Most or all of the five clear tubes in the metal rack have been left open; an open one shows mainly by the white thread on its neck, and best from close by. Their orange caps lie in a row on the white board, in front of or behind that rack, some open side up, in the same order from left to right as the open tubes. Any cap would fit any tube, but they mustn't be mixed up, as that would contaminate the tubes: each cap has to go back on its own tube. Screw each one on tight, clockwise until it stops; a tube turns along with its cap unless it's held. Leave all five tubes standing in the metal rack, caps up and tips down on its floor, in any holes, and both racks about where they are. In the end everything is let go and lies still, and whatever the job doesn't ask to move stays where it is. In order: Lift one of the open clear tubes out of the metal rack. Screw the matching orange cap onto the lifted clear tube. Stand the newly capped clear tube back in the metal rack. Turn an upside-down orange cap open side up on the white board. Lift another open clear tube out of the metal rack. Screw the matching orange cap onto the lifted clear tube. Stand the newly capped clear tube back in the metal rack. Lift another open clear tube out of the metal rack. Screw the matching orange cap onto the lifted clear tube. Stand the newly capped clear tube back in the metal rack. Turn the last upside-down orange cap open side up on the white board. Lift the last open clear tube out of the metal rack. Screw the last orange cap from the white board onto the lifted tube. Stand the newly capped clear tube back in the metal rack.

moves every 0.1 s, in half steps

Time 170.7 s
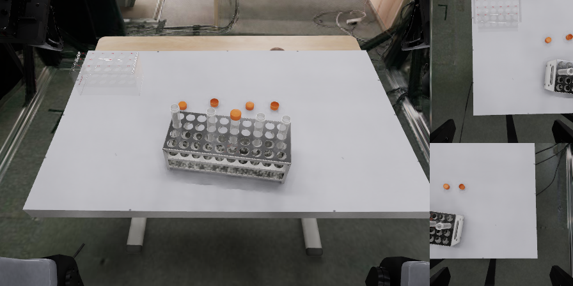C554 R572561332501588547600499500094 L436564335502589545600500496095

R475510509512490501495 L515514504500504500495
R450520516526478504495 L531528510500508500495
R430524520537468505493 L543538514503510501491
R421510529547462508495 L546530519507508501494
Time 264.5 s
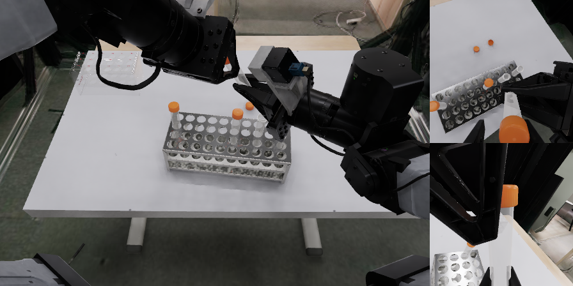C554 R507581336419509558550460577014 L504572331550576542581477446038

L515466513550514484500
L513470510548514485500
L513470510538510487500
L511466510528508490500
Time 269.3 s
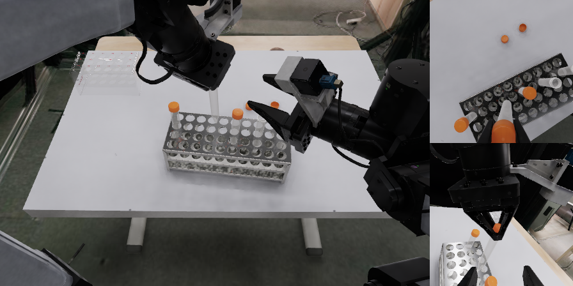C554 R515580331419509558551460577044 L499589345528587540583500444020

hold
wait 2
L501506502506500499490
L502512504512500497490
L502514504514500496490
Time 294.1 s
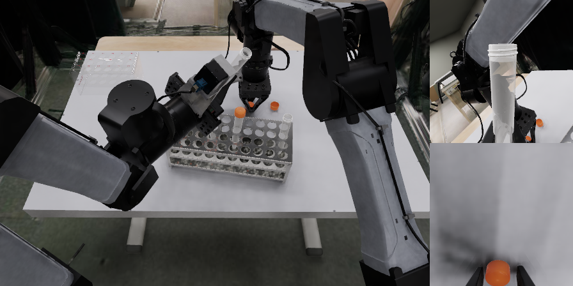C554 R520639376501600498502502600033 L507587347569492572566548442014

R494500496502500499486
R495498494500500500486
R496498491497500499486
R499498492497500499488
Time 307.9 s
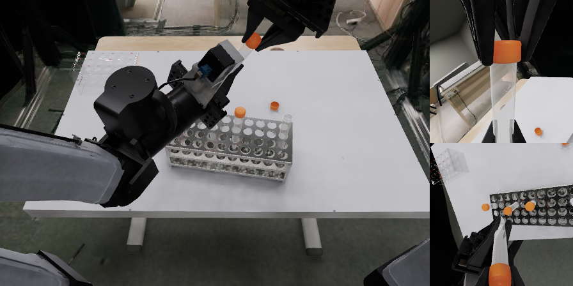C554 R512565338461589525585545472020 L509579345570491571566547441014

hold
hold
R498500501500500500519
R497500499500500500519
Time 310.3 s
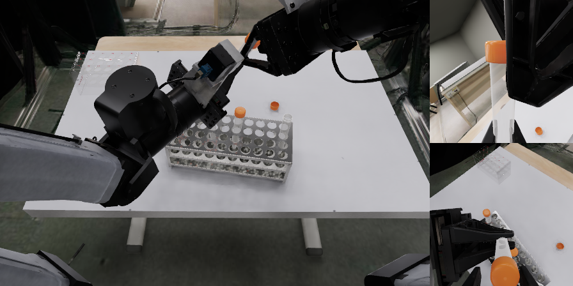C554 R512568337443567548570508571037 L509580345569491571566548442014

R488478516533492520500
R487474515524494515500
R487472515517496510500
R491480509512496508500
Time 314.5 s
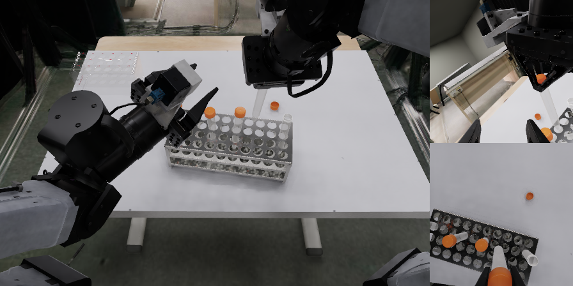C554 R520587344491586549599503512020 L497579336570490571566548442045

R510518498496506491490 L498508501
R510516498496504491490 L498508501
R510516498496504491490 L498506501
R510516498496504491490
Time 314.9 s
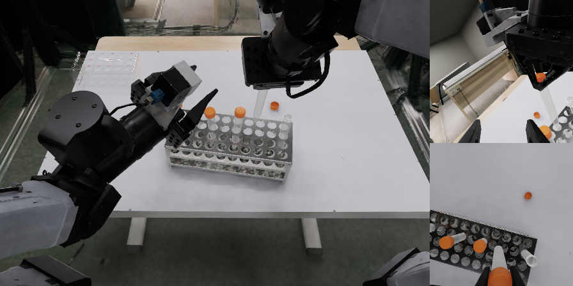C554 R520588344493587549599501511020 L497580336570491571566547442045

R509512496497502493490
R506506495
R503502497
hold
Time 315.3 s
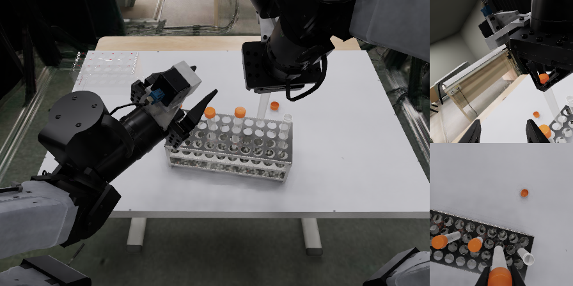C554 R521589344496587548600499510020 L497580336570491571566547441045

hold
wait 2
R497506503495500498490
R496512506491500495490
R497520508491500495490
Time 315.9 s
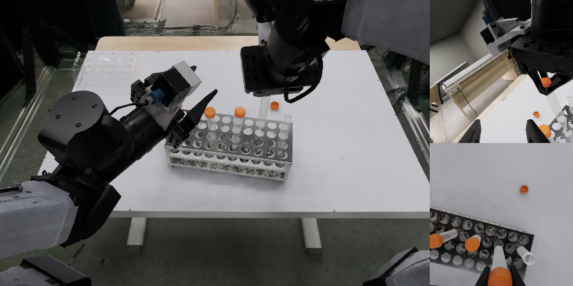C554 R522591343498589546599497510020 L497580336570491571566547441045

R497518508
R496516506
R496522506
R496532506
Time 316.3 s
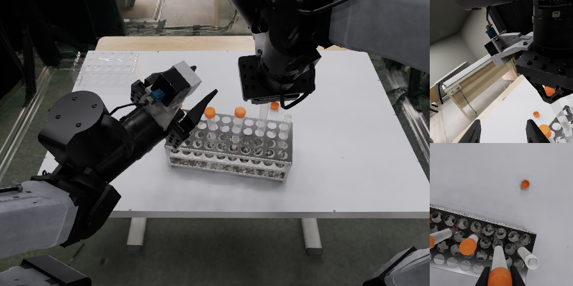C554 R522597343500591542599495510020 L497580336570491571566547441045

R495532509504500505490
R496532511506500504490
R495532509504500505490
R497528508
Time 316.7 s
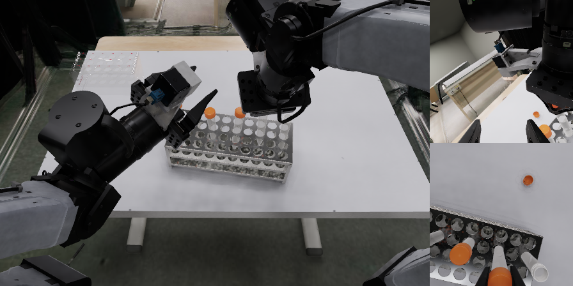C554 R522603343500591542599495510020 L497580336570491571566547441045

R497524508
R497520508
R497516508
R497512508
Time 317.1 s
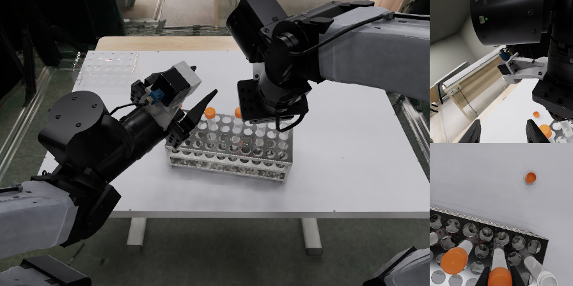C554 R522607343500590543599495510020 L497580336570491571566547441045

R496512506503500501490
R496506506
R496502506
R498502505501500502516
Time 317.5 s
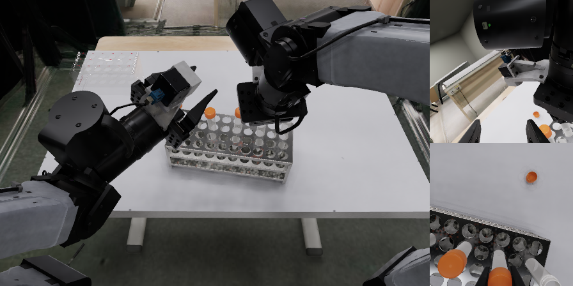C554 R522608343500590543599495510021 L497580336570491571566547441045

R498500505501500502516
R498500505501500502511
R498500505
R498500505
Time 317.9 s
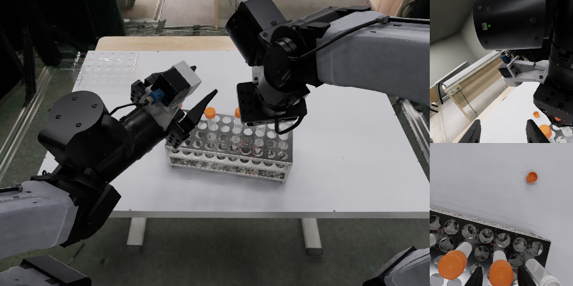C554 R522608343500590543599495510034 L497580336570491571566547441045

R498500505
R500474504 L501498497500510504500
R501446506500498500500 L504498494501522506500
R507438525492484497500 L508496492500532509500
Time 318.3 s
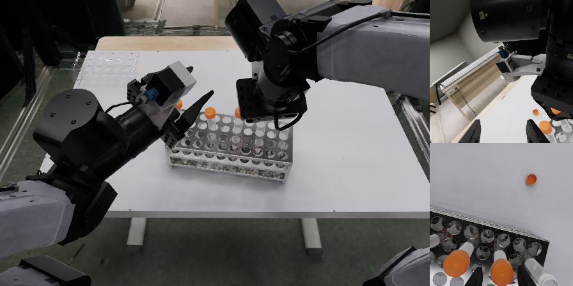C554 R521605344499590544599496511034 L495581336572492569563548439045

R513442544486472493500 L517492488500540511500
R525478550476462486500 L522490486502546510500
R527508541470456483500 L523496483500548511500
R522530534467450484500 L522500481499548512496
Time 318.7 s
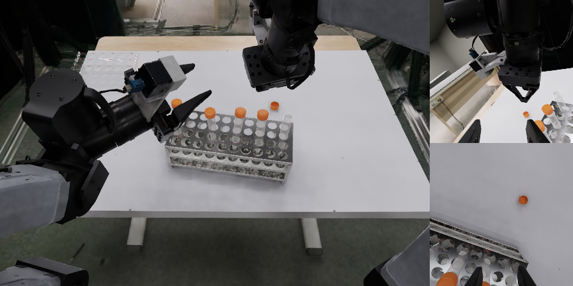C554 R525601355499593536597492523034 L496580335583495555550549429045

R519538533468448486500 L522498479500548509500
R520546535469448490500 L519496478501548508500
R520554535469448490500 L517500479500548509500
R510536517478460495500 L514498483501536506500
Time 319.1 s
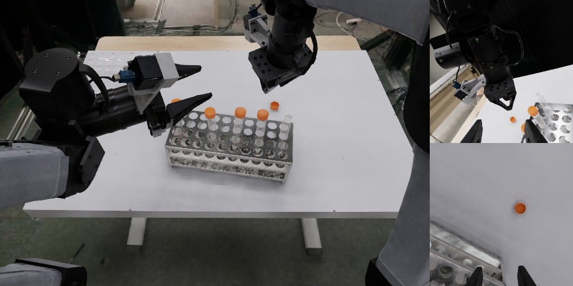C554 R529610364500598522589490544034 L497579334593498537533550420042

R508540518479460496500 L512496484501534506500
R510542522479460496500 L511500484500536504500
R507536525482466499500 L507500490500530504500
R513546525479466498500 L507500490499530503500
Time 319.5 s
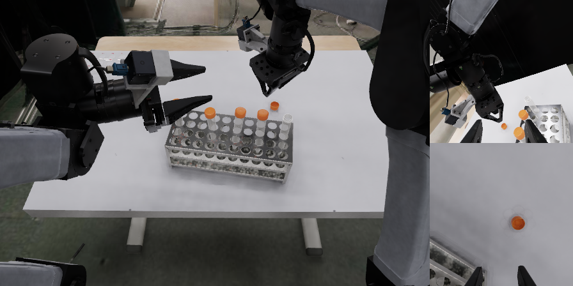C554 R530618369500599513581492558034 L498579332597499523520550416042

R516544517479466498500 L506498489499530503500
R512538523482468499500 L506496493499528503500
R509528509485474500500 L505498496499522503500
R506520504485476500505 L504500494499518503495
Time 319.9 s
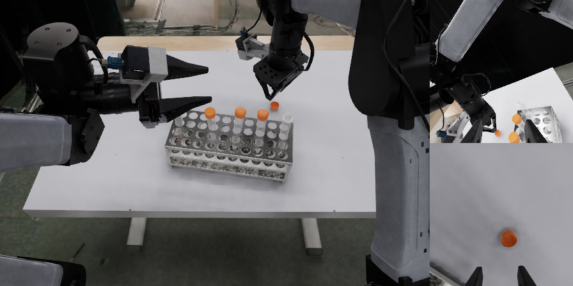C554 R533626374501600507573494568035 L498578330599500512510550414041

R505514502487478501505 L505502496499516503495
R505512506488480503500 L504502498498516501500
R507514501487484501500 L503502501498514501500
R506514499486486502500 L501502502498512501500
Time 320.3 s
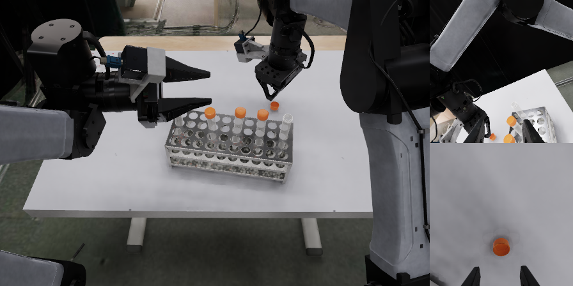C554 R534628377502600505567495574039 L499579329600500506505549413038

R505512498487486501500 L501496502500510500500
R505510496488488503500 L502496504500510500500
R506510493487488501500 L502498504500510500500
R504508494488490503500 L502498505500508500500
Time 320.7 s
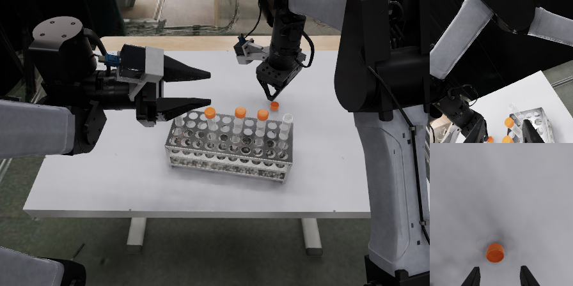C554 R535630379502600503563496577039 L499579329600500502501549413038

R500506491488492503500 L502496505500506500500
R501502487490494502500 L502496505
R500500485491496504500 L502496505
R500498485491498504500 L502498504
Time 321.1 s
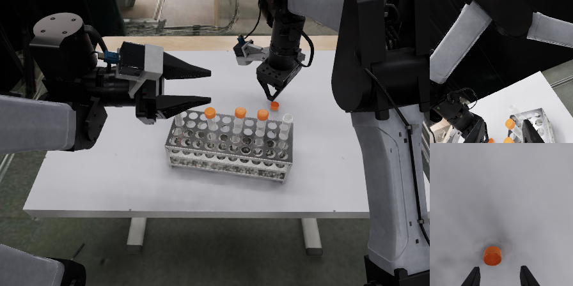C554 R535631379502600502562497578039 L499578329600500500500550414038

R500498485491498504500
R500498485491498504500
R500498489493498503500
R499500492
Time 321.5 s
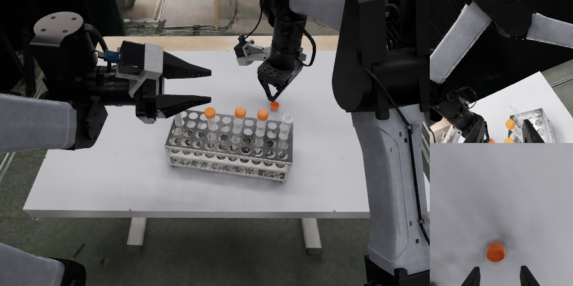C554 R535630378501600500561500579039 L499578329600500499499550414038

R499502494
R498502496
hold
hold
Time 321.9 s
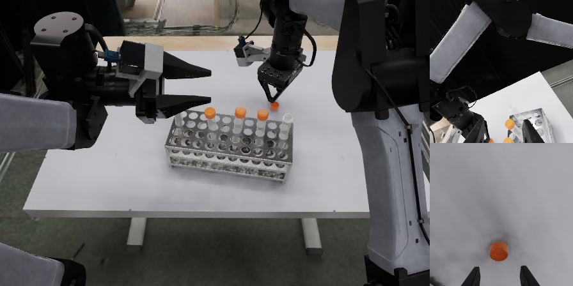C554 R535630377500600498561501579039 L499578329600500499499550413038

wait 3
R500512500
R500526500
R502534499
R501540497
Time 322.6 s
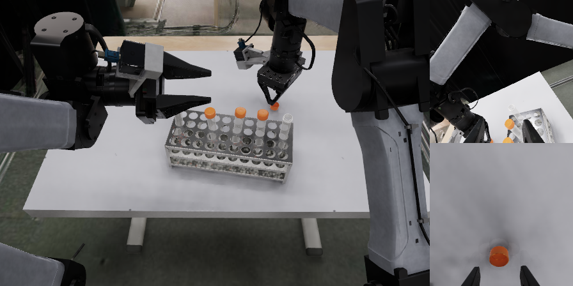C554 R535633377501600498561501579039 L499578329600500499499549413038

R501538497
R501538497
R502528499
R501516502
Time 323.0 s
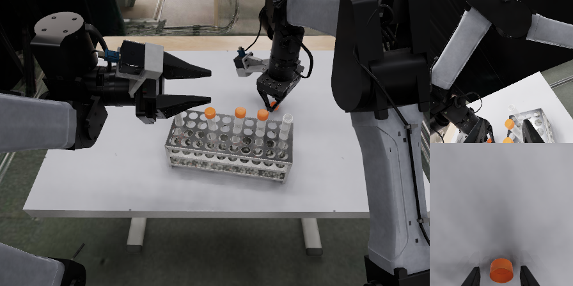C554 R535637376501600497561502579039 L499578329600500499499549413038

R500508504
R500508500
R502508499500500500493
R501508497500500500493
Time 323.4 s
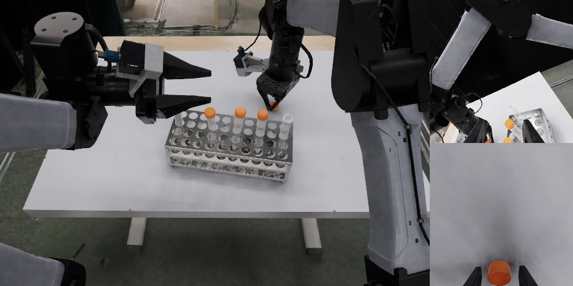C554 R535637377500600499561501579034 L499578329600500499499549413038

R501506497500500500486
R501504497500500500486
R500500500500500500486
R501498502502500499487
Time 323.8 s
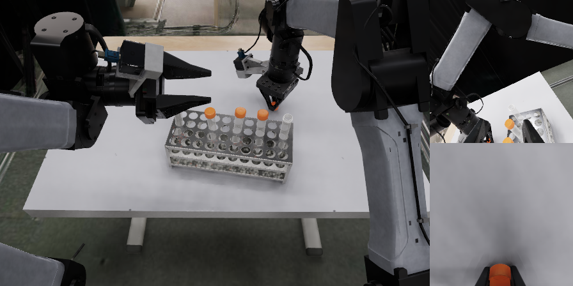C554 R535638376500600498561501579020 L499578329600500499499549413038

R501498502502500499488
R500498500500500500493
R500498500500500500493
R500470500500502500493
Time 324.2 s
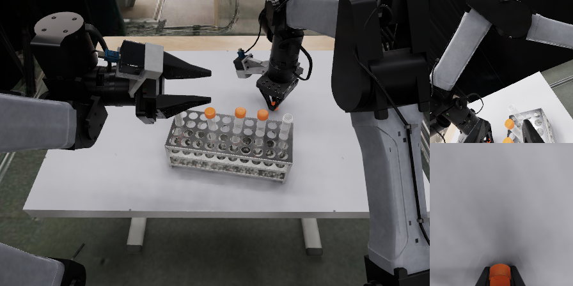C554 R535639376500600498561501579020 L499578329600500499499549413038

R497442497501502502490
R485422487498512514490
R472406477496522526490
R465402465495528537490
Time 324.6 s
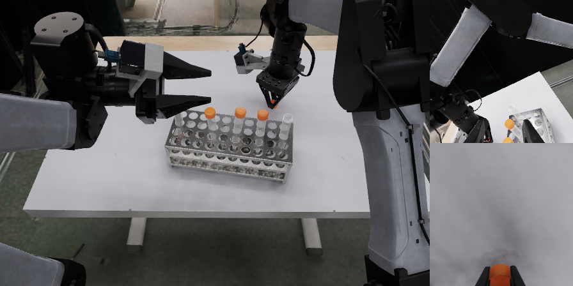C554 R533634374495600495564507576020 L499578329600500499499549413038

R460396463495532544490
R460402459496530550490
R457414453495526553490
R456422454496522554490
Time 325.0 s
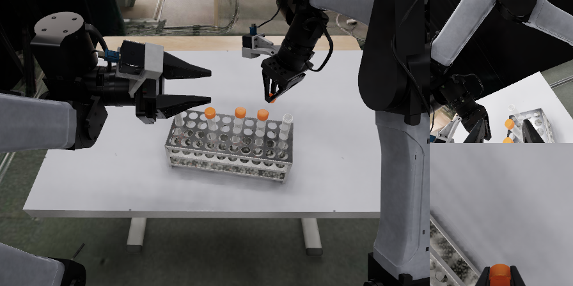C554 R529623367473596493571524566020 L499578329600500499499549413038

R451422463501518556490
R449420468504516559490
R449418470507514560490
R450416472510512561490
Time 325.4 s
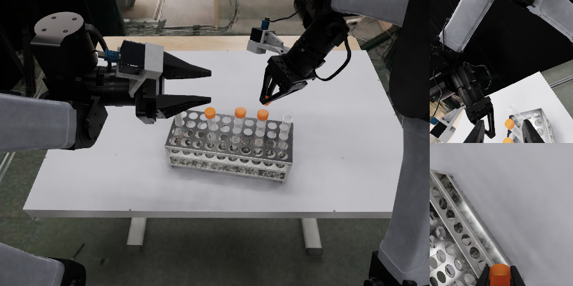C554 R524616360450586495568543559020 L499578329600500499499549413038

R452416471510510561490
R452416471511506563490
R452414471511506563490
R454412470511504563490
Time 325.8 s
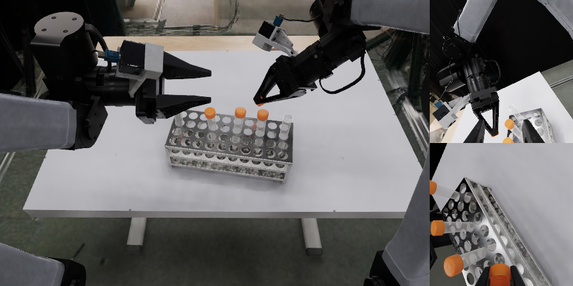C554 R520610354431572498558558557020 L499578329600500499499549413038

R453410468511504563490
R454408466511502563490
R455406463509502564490
R456402460507500565490
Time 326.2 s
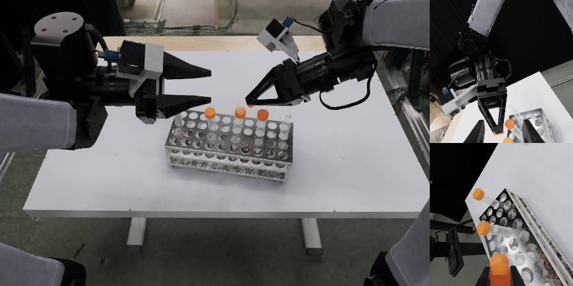C554 R514602346412548500540573555020 L499578329600500499499549413038

R457400458507500565490
R456394454502500565490
R456390450500498564490
R448378442496496561490
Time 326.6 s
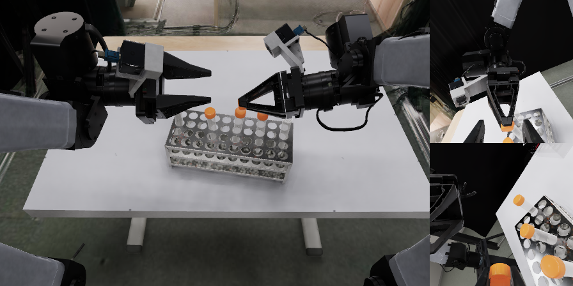C554 R510595339404526503524583550020 L499578329600500499499549413038

R442366438491496559490
R455382459498494545490
R468398466500494535490
R477410469505494526490
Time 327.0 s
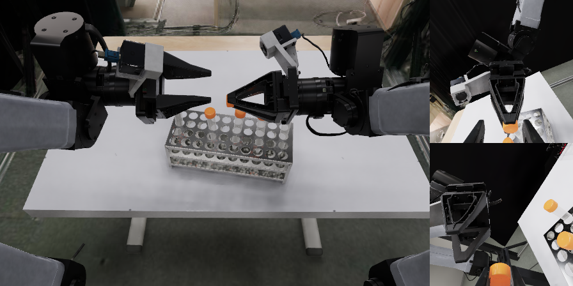C554 R504587334400508503508590543020 L499578329600500499499549413038

R485418476511494519490
R491430484515496513490
R494446492515496509490
R494462492513496505490
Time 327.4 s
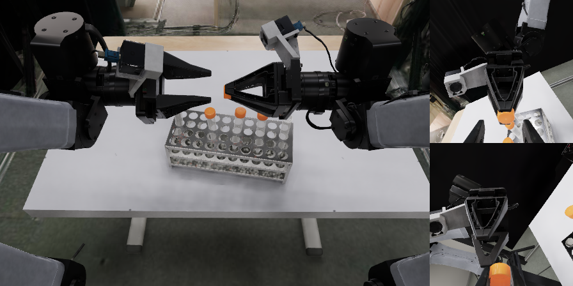C554 R503581332400502502503590543020 L499578329600500499499549413038

R495470489511498504490
R496474491510498502490
R497478493510498502490
R497486497507500501490
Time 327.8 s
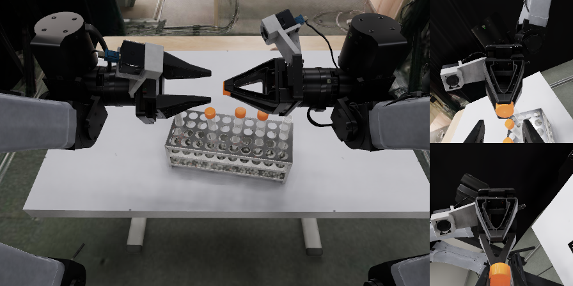C554 R503578331400501501501588547020 L499578329600500499499549413038

R498494501
hold
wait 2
L509502500
L517502499
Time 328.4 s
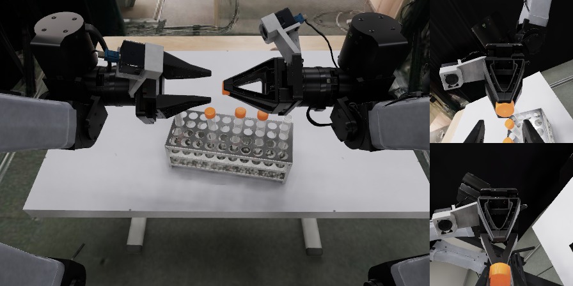C554 R503578331400500501501588547020 L499578329600500499499549413038

L520504500
L518504501
L515504504
L517502503
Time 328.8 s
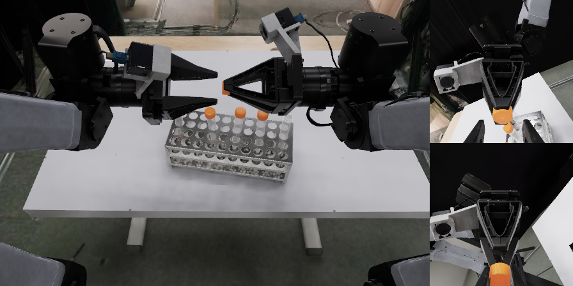C554 R503578331400500501501588548020 L501578329600500499499549413038

L521502502
L521500504
L513500505
L510500507
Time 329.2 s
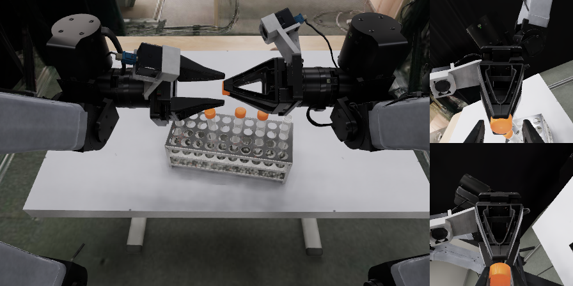C554 R503578331400500501501588547020 L504579329600501498498549413038

L504500505503498501493
L504500505503498501493
L503500503500500500486
L503500503500500500486
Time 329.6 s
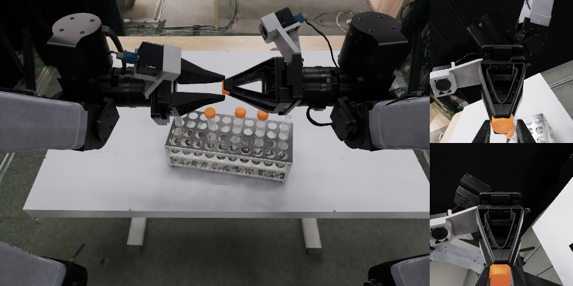C554 R502578331400500501501588548020 L504579329600501499499549413024

L503500501500500500486
L504500500500500500488
L504500498500500500488
L502500499500500500493
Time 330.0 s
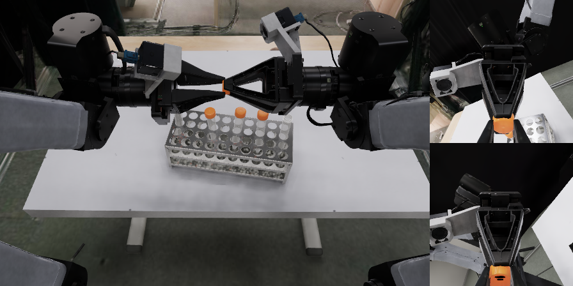C554 R503578331400500501501588548020 L504579329600501499499549413020

L502500499500500500493
L502500499500500500493
hold
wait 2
R498500501500500500517
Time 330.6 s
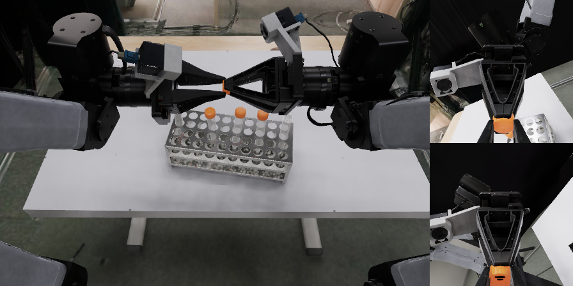C554 R503578331400500501501588548020 L504579329600501500499549413020

R498500501500500500517
R499500498500500500512
L495500502
L495500502
L495500502
R527510501502506495500 L480514524500496511490
